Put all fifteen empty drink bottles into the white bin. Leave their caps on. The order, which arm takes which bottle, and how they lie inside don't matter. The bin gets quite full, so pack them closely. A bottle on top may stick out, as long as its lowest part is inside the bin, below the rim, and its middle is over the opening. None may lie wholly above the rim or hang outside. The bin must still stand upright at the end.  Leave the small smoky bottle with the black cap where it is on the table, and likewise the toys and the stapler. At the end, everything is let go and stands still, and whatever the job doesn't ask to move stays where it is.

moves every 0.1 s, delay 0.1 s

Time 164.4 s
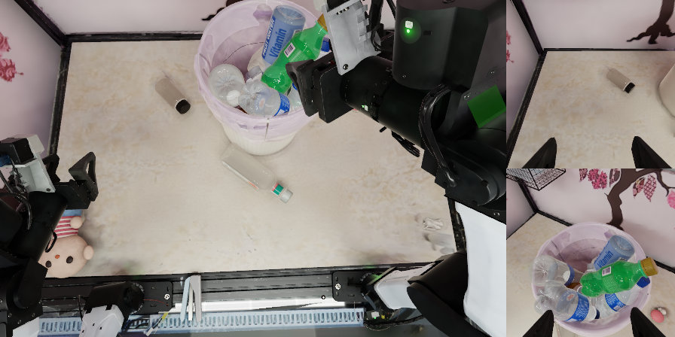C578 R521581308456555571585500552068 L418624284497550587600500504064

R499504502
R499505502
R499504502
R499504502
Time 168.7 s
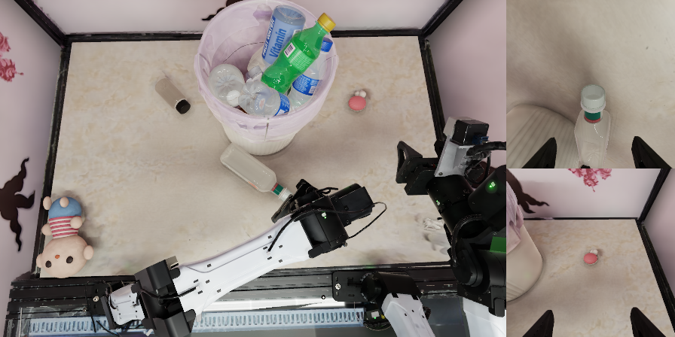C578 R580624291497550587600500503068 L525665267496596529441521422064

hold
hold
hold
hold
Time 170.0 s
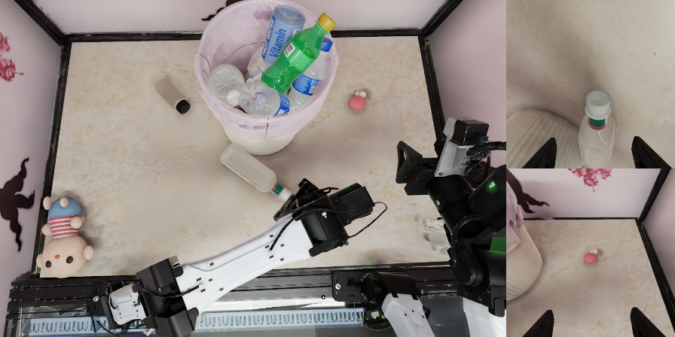C578 R580624291497550587600500503068 L527669269499595530440524423064

L498544523501499497500
L494542520500498499500
L492532512499498501500
L490525504498499503500
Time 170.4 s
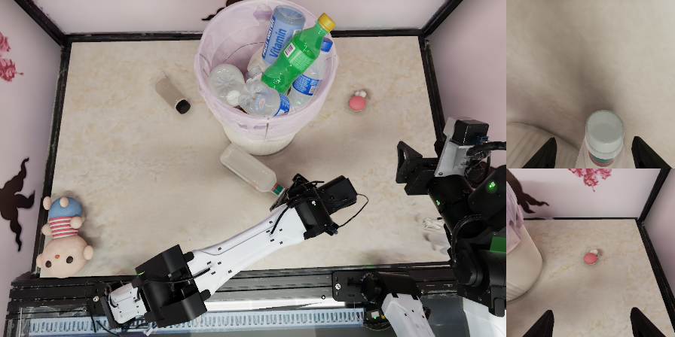C578 R580624291497550587600500503068 L525680274498595531441524423064

L492515500
L494510500
L495508501499499501483
L495507501499499501483
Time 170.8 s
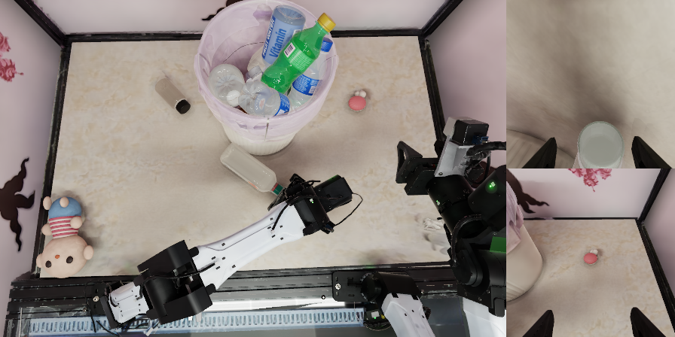C578 R580624291497550587600500503068 L524683274497595530441522422057

L495507501499499501491
L495507500
L496506500
L497504500
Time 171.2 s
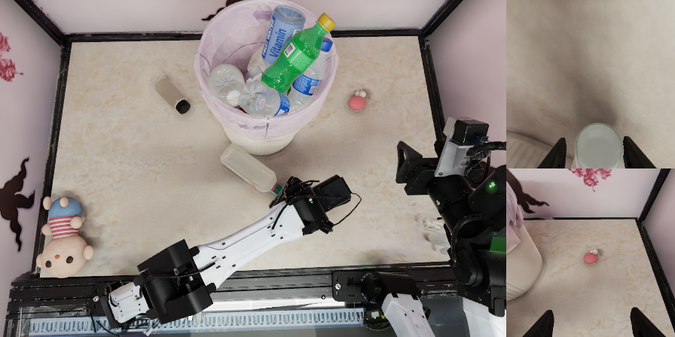C578 R580624291497550587600500503068 L523685274496596529441521422048

L499502501500500500460
L499501500500500500460
L500500500500500500466
L500500500500500500466
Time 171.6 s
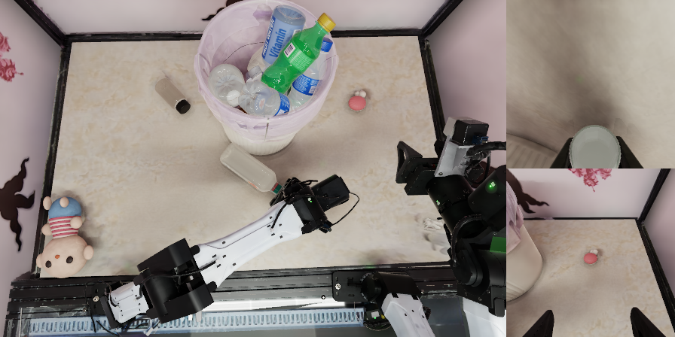C578 R580624291497550587600500503068 L523685274496596529441521422034

L500500500500500500466
L497500499500500501490
L495499497499500503490
L489492493498500505490
L483485489497499507490
L477465484496498508490
L474444479496498508490
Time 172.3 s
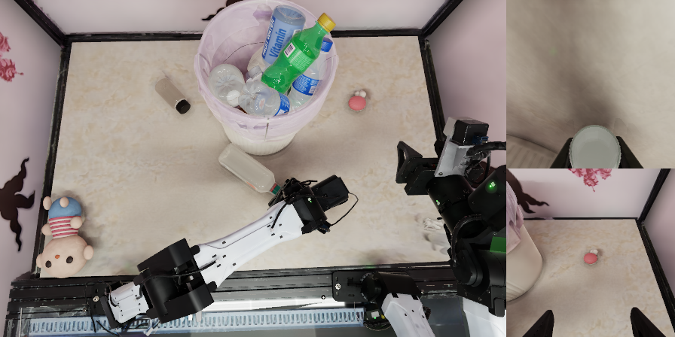C578 R580624291497550587600500503068 L520685272490596526441516421034

L483422479499498504490
L492405479502499499490
L504413485505500493490
L510429488506502490490
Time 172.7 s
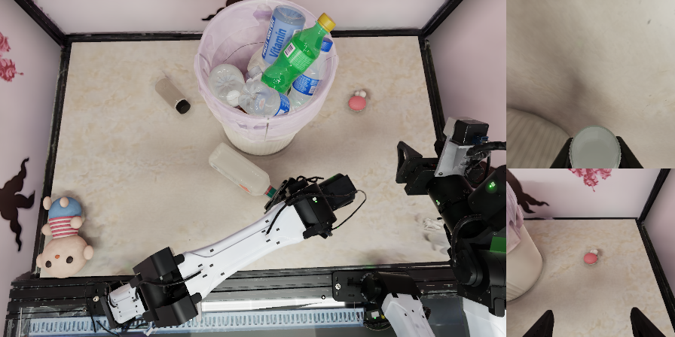C578 R580624291497550587600500503068 L519665269490596525442515420034

L503456491504501494490
L499473494503500497490
L497480495502500498490
L498480496502500497490
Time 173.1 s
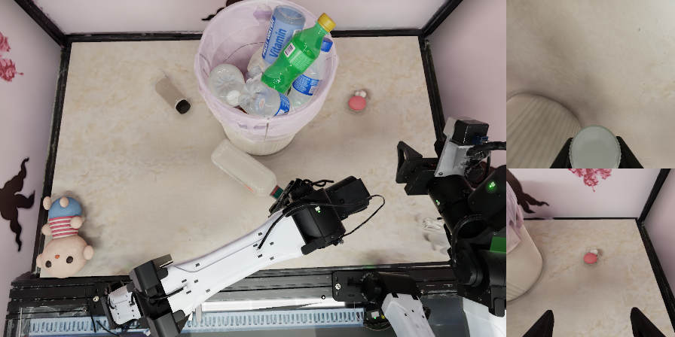C578 R580624291497550587600500503068 L520660268493596526441517421034

L499480496503500497490
L499480496503500497490
L500481497503500497490
L500483499503500497490
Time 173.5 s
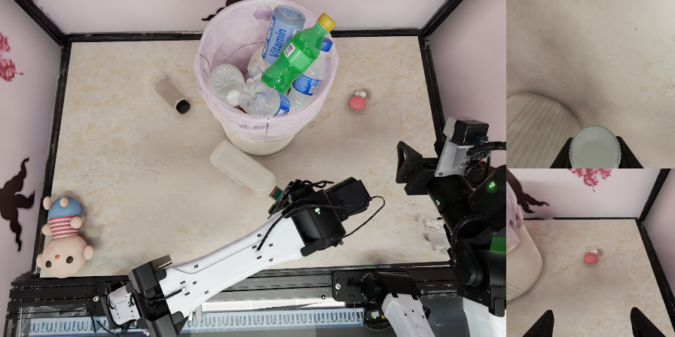C578 R580624291497550587600500503068 L520657267494596527441519421034

L500489501
L500497502
L500502501
L500503501
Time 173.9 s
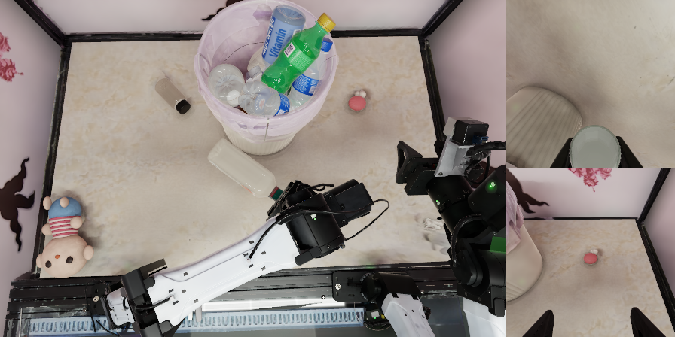C578 R580624291497550587600500503068 L520654267496596529442521422034

L501503500
L501503500
L501503500
L501503500
L501503500
L501503500
L501503500
L499491501501496497490
L498480503503491493490
L496454504506487485490
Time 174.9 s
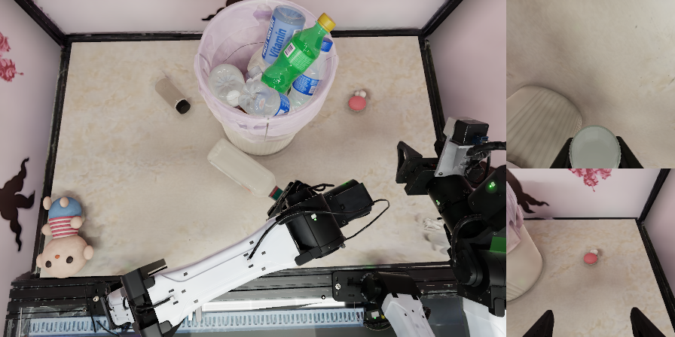C578 R580624291497550587600500503068 L520653267496595530444523420034

L493430506509484478490
L491407507513484470490
L489396508515485466490
L487397511516486465490
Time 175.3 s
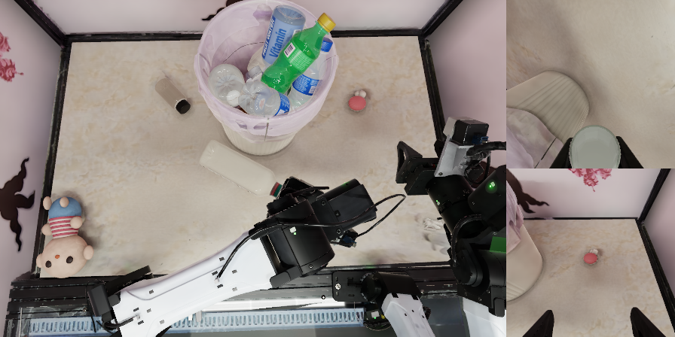C578 R580624291497550587600500503068 L519631267514590540462543418034

L489402516516487465490
L491406520517489465490
L492405522518490464490
L493400523520492462490
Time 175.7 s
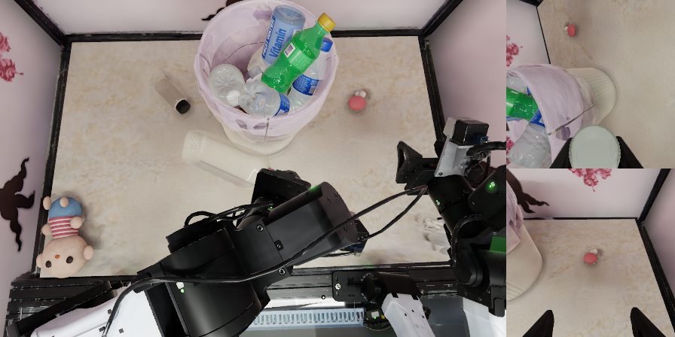C578 R580624291497550587600500503068 L515603270537574556489564424034

L493394523521493459490
L497389524521494455490
L500385526521495451490
L507392535518496448490
